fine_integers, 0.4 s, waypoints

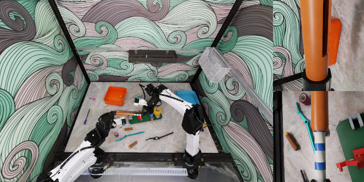R 260 9 163, -31 53 -79, 91 -6 -41, 12. L 263 231 159, 91 -6 -41, -41 3 -91, 26. Camera -135 54 887, 65 0 -76, 1 -100 1
25978,877,16285,-19093,-15834,-1369,1163,26297,23077,15891,-14680,15760,-10147,2570

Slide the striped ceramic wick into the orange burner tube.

26380,2187,16077,-19292,-16073,-1361,824,26277,23061,15855,-14801,15727,-10147,0
